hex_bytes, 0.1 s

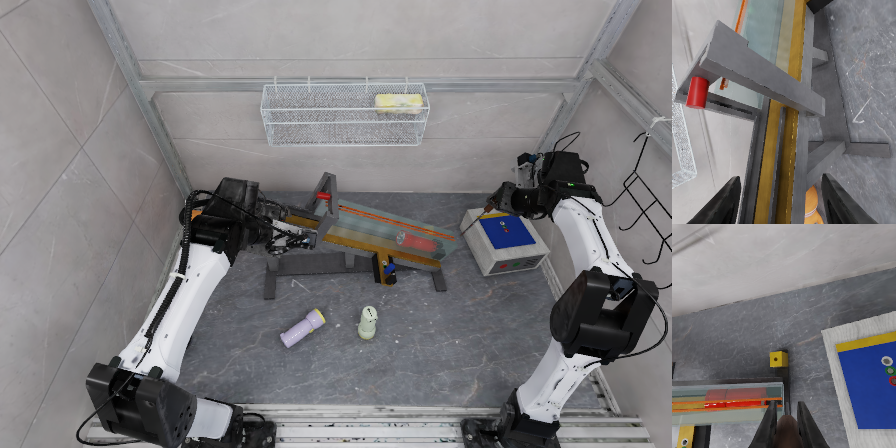R 405 651 613, -30 69 66, 92 40 1, 16. L -115 603 480, 37 71 60, -16 68 -71, 61. Camera 896, 0 77 63, 100 0 0

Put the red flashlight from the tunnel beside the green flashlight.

804802803800800800FFF7FB7CD8137FD80B8285D4
